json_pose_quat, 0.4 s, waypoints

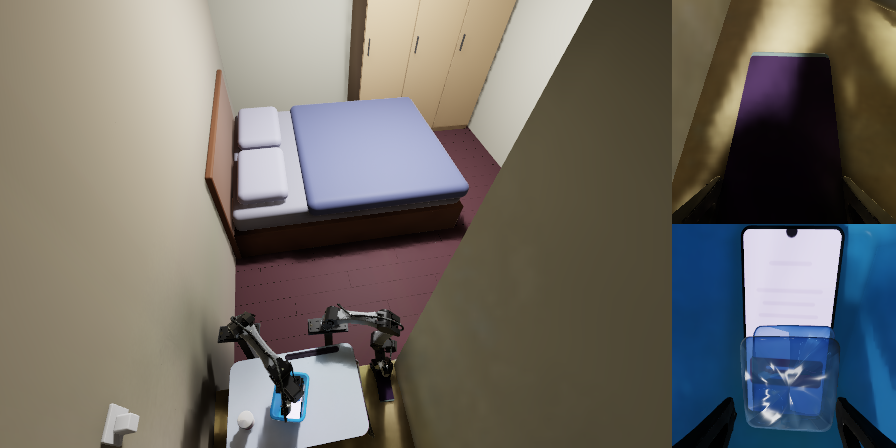R 311 54 82, -2 13 -99, -14 -98 -13, 72. L 194 521 -278, 75 6 -66, 8 -100 0, 80. Camera 714 210 1604, -67 6 -74, 9 100 0
{"right": {"position": [0.311, 0.054, 0.082], "rotation": [0.064, -0.995, 0.070, 0.012], "gripper": 0.072}, "left": {"position": [0.194, 0.521, -0.278], "rotation": [0.015, -0.911, -0.037, -0.410], "gripper": 0.080}}

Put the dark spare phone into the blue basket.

{"right": {"position": [0.309, 0.052, 0.128], "rotation": [0.061, -0.996, 0.069, 0.008], "gripper": 0.073}, "left": {"position": [0.193, 0.524, -0.279], "rotation": [0.019, -0.915, -0.035, -0.402], "gripper": 0.061}}
